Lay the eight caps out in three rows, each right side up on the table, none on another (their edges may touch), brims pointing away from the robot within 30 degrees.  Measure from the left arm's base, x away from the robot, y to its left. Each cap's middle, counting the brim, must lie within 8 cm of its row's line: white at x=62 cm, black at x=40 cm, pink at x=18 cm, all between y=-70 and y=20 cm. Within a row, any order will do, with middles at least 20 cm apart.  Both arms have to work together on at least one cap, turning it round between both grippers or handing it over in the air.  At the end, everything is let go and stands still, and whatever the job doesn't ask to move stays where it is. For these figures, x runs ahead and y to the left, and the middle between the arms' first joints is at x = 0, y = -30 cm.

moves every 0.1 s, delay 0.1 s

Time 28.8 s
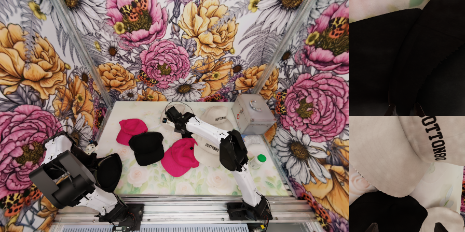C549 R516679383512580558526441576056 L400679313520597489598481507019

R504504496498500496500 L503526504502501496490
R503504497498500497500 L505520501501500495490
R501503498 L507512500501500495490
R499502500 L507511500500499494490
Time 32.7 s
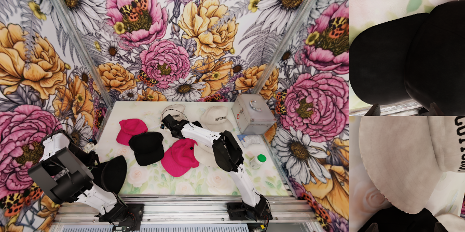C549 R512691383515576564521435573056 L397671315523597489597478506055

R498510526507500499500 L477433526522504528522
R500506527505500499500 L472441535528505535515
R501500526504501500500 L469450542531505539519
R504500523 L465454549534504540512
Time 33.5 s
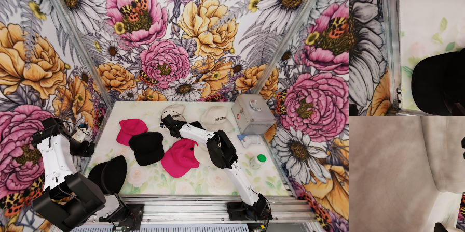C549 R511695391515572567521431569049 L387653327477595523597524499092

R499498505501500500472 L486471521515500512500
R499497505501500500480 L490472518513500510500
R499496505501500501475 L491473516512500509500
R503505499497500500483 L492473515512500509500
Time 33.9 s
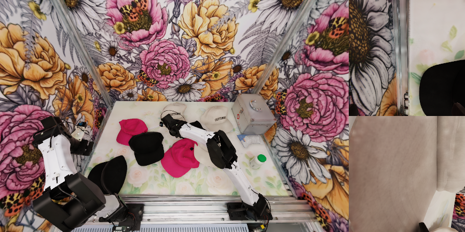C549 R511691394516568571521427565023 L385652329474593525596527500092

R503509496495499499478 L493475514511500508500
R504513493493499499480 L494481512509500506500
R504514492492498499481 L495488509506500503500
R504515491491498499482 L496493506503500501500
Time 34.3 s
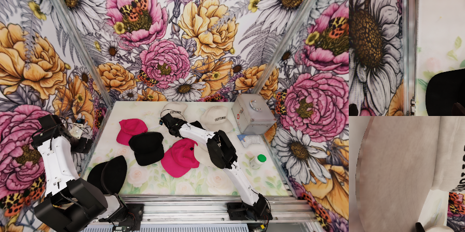C549 R510690396516566573522425562019 L384647332468589533594533502092

R503511492493498498482 L498496504
R503507492494498498490
R503498492498497496490 L501503500
R503489492501497495490 L501504499
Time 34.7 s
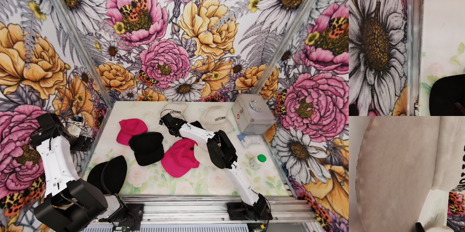C549 R510690396516566573522425563019 L383645333467588535594534503092

R507475488506497492490 L501504499
R509461485511497491490 L500504499
R514449480516498490490 L500504499
R514441476519498490486 L500503498
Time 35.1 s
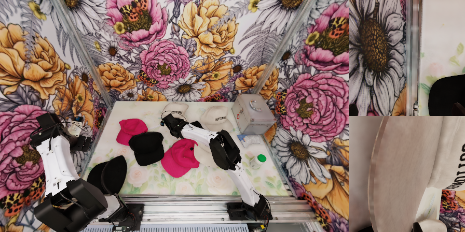C549 R515684392519562576513421560012 L383646333468588535594534502092

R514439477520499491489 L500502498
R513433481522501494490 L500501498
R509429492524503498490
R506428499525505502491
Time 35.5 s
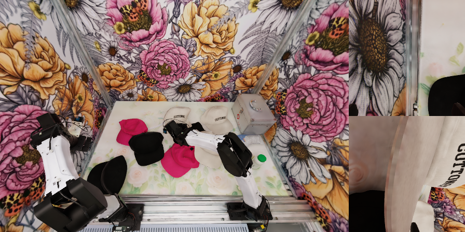C549 R520681382521558579499420559010 L383646333468588535594534502092

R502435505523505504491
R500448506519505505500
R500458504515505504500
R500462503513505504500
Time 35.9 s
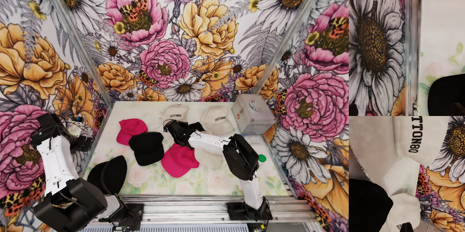C549 R521673383521550584499414551000 L384646333468588535594533502092

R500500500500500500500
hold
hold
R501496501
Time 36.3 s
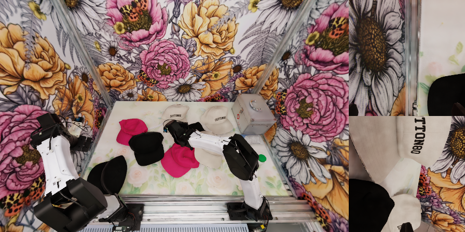C549 R520674382520552583498415553000 L384646333468588534594533502092

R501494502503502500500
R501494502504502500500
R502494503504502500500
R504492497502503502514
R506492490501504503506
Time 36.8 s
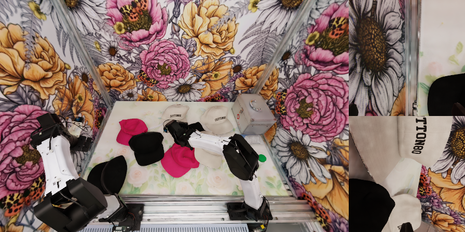C549 R520674382521551583498415553003 L384646333468588534594533502092

R512488474498507507506
R517482459496510510500
R523474442496515514513
R528472432496518516510
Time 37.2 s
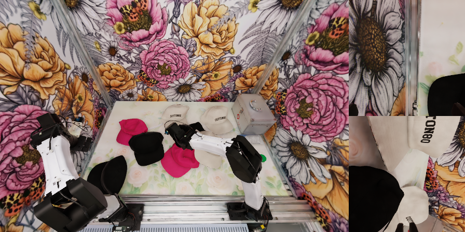C549 R524672372523556580507417556012 L384646333468588534594533502092

R535482424495521514515
R541492420495523512510
R544502420496523509516
R546507420498522508511
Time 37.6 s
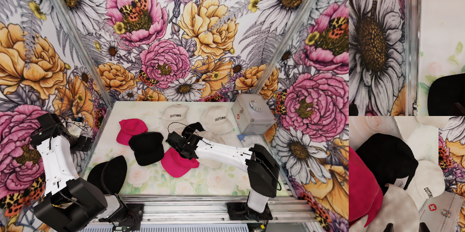C549 R530668349528563573528422556032 L384646333468588534594533502092

R546511423502520507515
R544513426505518507509
R540514436508514506511
R535514445509511505507
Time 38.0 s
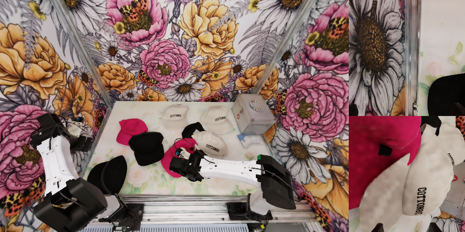C549 R539674327533564570538424552048 L384646333468588534594533502092

R528508462509508505506
R521503475508506504500
R515496488506505504500
R511492495504504502500
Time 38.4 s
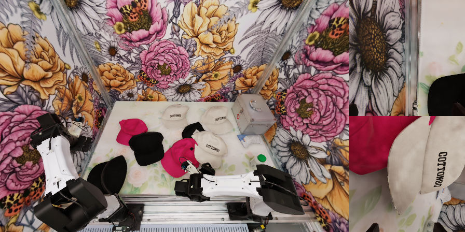C549 R545680314534561572544422545055 L384646333468588534594533502092

R509491499503503500500
R508491499502502499500
R508491499502501498500
R508491499501501497500
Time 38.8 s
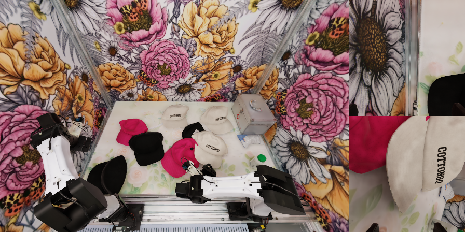C549 R545680313534561572547423543055 L384646333468588534594533502092

R507492500501500497500
R504494500
R502496500
hold
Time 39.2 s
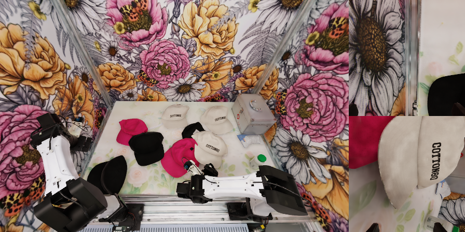C549 R547678313536559572545421542055 L384646333468588534594533502092

hold
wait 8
R500504502
R501507505499499500500
R505516510498497499500
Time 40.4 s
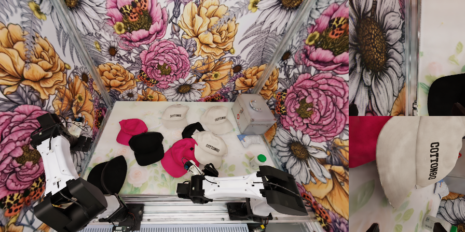C549 R547678313535559573545421542055 L384646333468588534594533502092

R509524514497495498500
R511528519497494497500
R507529521497493498500
R503525524498494500500
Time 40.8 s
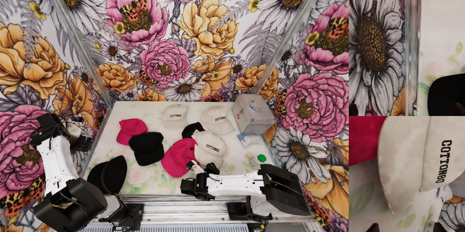C549 R552685317535560572541421546055 L384646333468588534594533502092

R501521525499494501500
R499516526500495501500
R498513526500496501500
R497510522501496501500
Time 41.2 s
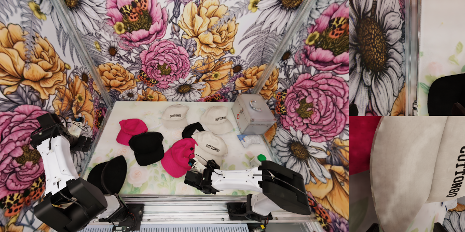C549 R555690323533561571540422548055 L384646333468588534594533502092

R498508517501497500500
R498507510501497500500
R498505507
R500500504504499498491
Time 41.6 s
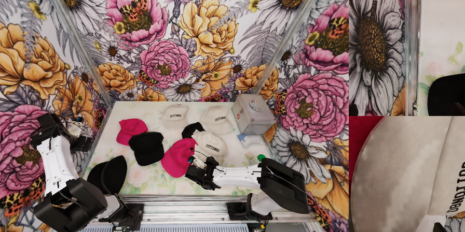C549 R554691328531561573539422549055 L384646333468588534594533502092

R502494504508499496491
R503489504511500494485
R503487504513500493490
R503486503514501493485
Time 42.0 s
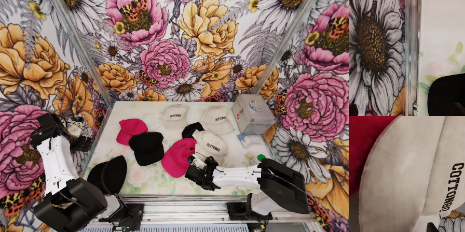C549 R554688329532554578536417542037 L384646333468588534594533502092

R503486503515501493490
R503485504515502493485
R502483505516502494490
R501483504512501496486
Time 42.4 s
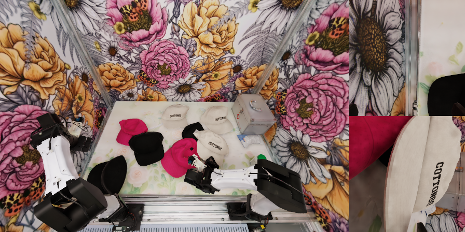C549 R555684330536542583531411532020 L384646333468588534594533502092

R501485503508501497491
R500485502504501498487
R499483502503501499492
R499481501501500500495
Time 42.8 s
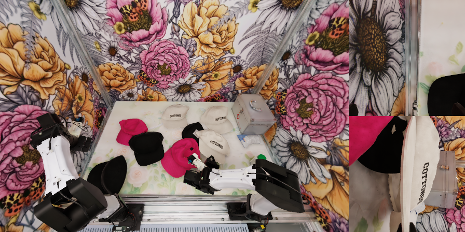C549 R555678331538535586528407525004 L384646333468588534594533502092

R501479499
R500469499
R499461498
R499463498
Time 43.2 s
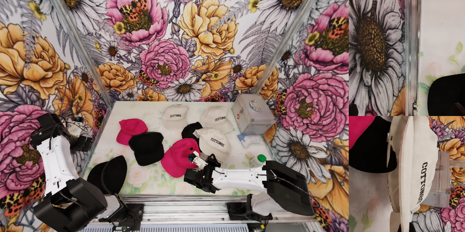C549 R555670331537535586529408525004 L384646333468588534594533502092

R501470497
R504484498500501497496
R504493499500501497496
R502497500
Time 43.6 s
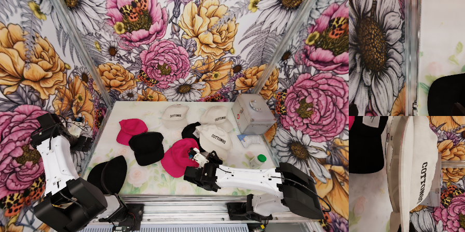C549 R555663330537535586528407525004 L384646333468588534594533502092

R500498500
R499498501
R498498501
R498498501
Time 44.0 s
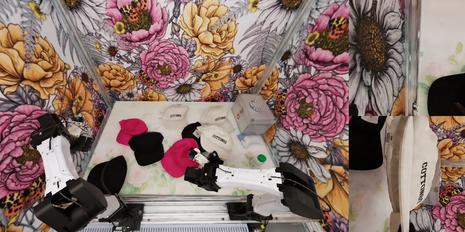C549 R556663330538534586528407525004 L384646333468588534594533502092

R498499501
hold
hold
hold
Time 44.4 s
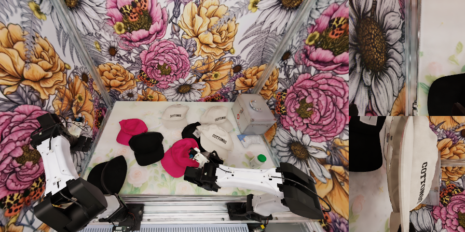C549 R555662330538535586529407524004 L384646333468588534594533502092

R498493501497500500496
R497486501494500501496
R494468500485499503496
R494455499476498505496
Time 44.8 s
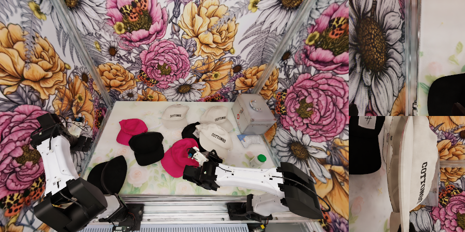C549 R552658331537537585530408527004 L384646333468588534594533502092

R493438497469494508496 L506497500501500498500
R494430495463490509496 L512495501502500496500
R494439492462483509496 L529489501503500491500
R492450489462477510496 L544482501505500486500
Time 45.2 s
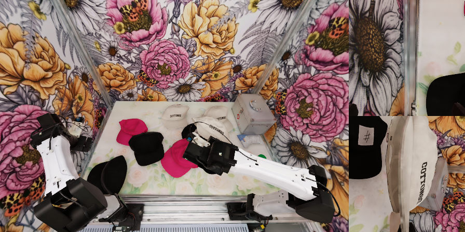C549 R547632333524561575545424548004 L385647333471589534595530502092

R488474487467470510496 L563473502506501480492
R481489487471465513496 L574466501507501476492
R474504488479460516496 L583470499505501472490
R469503490487457522496 L588478497502501469494
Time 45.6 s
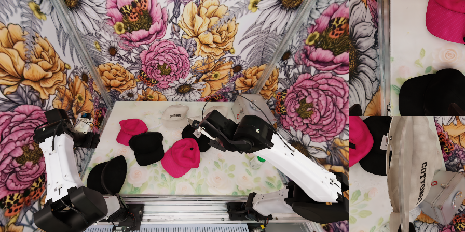C549 R547624331505579560540443572004 L402641335487591540599515499084

R464497492499454527496 L590487495497502467492
R458492496508452530497 L589491495495503466495
R453493500518450530496 L588492495491503466492
R450494503526449531496 L588491495489504467494
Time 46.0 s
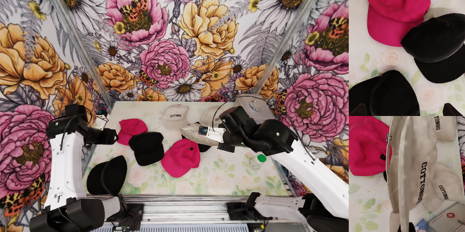C549 R544630328469581549520455587004 L432638335521591536598481491073

R449501504535448529496 L588492496485505469492
R450504505542447529497 L586493498482505470495
R451507505550447528496 L577493499480504474494
R453507505557447527496 L568492498480503477500
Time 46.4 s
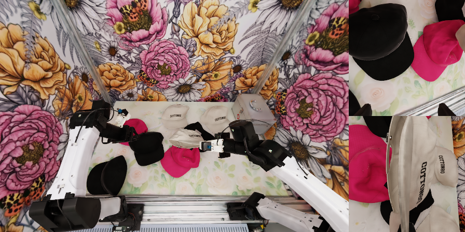C549 R537643330440565546500442582004 L456637335545587521589457487065

R457507500558450523496 L550491498484501483500
R462507495558453520497 L536490497487500488500
R470498491551460517497 L520490496492499492500
R477489488544467515497 L511491497495499495500
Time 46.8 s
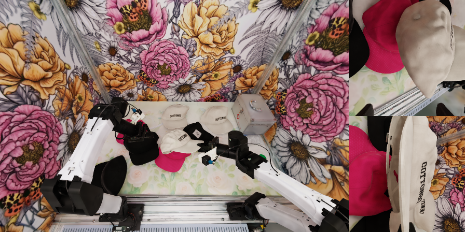C549 R526658335415536538484414548004 L472637335559580507581441492063

R485476486535476513497 L506494496497499497500
R489468486527482511497 L505494497497499498500
R493468487521486509497 L504495497
R496475488515489507497 L504495497
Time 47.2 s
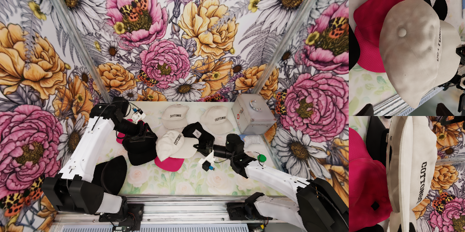C549 R523656334408524532485405529004 L472636335560580506580440494063

R497480489512491506497 L503496498
R498482489511491506497 L502498498
R498485490510492505497
R498488491507494504497
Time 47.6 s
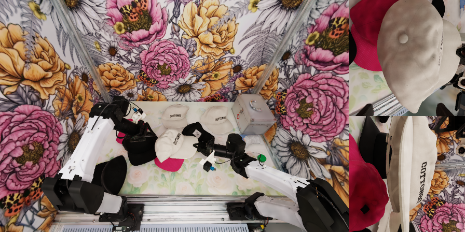C549 R522653333406520529486403522004 L473635334561579505579439495063

R498492493505496503497
R499495496502498502497
R500498498
hold
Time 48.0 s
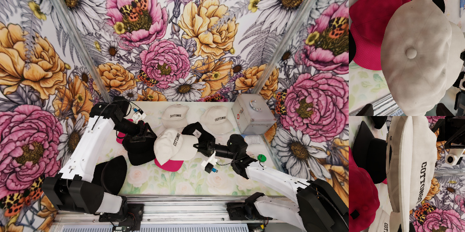C549 R522650332405515526488402516004 L473635334561579505579439496063

hold
R500502501
R500503501
R500503501
R500503501
R500503501
R501502501
R501502502
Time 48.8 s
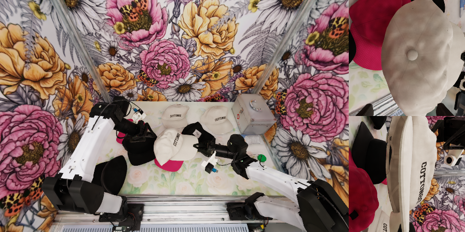C549 R522650332405515526489402516004 L473635334561579505579439496063

R500502501
hold
hold
hold
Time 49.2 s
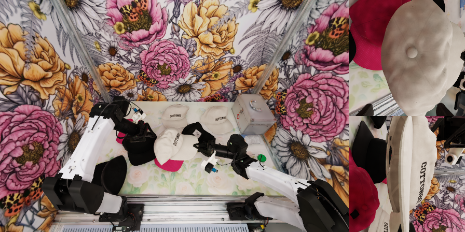C549 R522650332405516527489402517004 L473635334561579505579439496063

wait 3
L502504501
L504508502
L508519503500501499500
L511530504
L513536504
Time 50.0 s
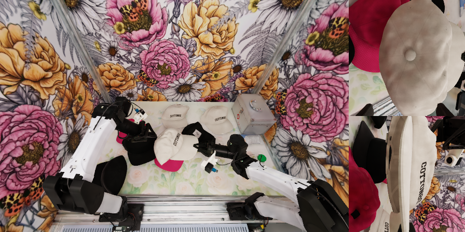C549 R522651332405516527489402517004 L475639334561579503579439495063

L514535505
L512530506503498498500
R500495501 L512528504503498499500
R498489500505499502497 L511522502503499499500
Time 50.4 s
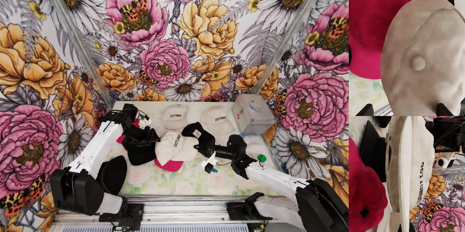C549 R523654332406520527486404523004 L479650335562578503578438496062

R498486500506498503497 L510518501
R497486499506498503497 L508514500
R497486499506497503497 L506512498
R497486499506498503497 L504510496
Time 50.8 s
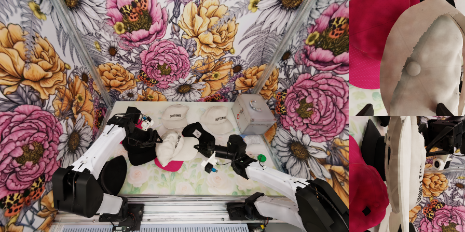C549 R523654332406520528486404523003 L481653337563578506578437494062

R497487499506498502497 L503509494
R498488499505498502497 L501509492
R498490499504498502497 L501509491497500501500
R498490499504498502497 L500510491497500501500
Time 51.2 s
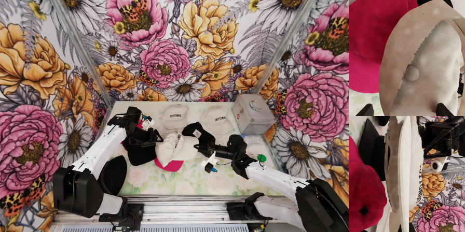C549 R523654332406519528487403521003 L481653338563577507578437493062

R498491499503498502497 L500510491497500501500
R498492500503499501497 L500509492497501501480
R499493501503500501497 L500506494497501501480
R500493502 L499505497498500502470
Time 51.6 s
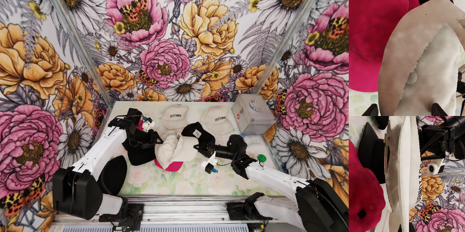C549 R522653331405518526487403519003 L482655337563577506578437494043

R500494503 L499504497498500501480
R500495503 L502501497498501499465
R500496503 L505499495498502497475
R500496503 L507497495498502495481
